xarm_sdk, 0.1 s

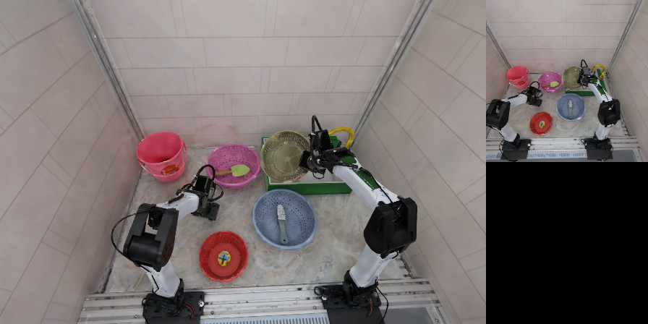R 454 -216 199, 58 2 -82, 28 93 23, 15. L 337 203 23, 27 -13 -95, 30 95 -5, 54. Camera -126 82 909, 65 -3 -76, -4 -100 1
right.set_servo_cartesian([454.1, -216.1, 198.7, 164.5, 32.1, 154.8])
right.set_gripper_position(134)
left.set_servo_cartesian([336.6, 202.9, 23.2, -177.2, 17.3, 163.1])
left.set_gripper_position(496)

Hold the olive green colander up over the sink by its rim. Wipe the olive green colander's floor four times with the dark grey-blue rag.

right.set_servo_cartesian([436.7, -197.0, 195.3, 164.4, 26.3, 157.1])
right.set_gripper_position(0)
left.set_servo_cartesian([330.8, 204.5, 51.7, -177.1, 17.3, 163.1])
left.set_gripper_position(497)
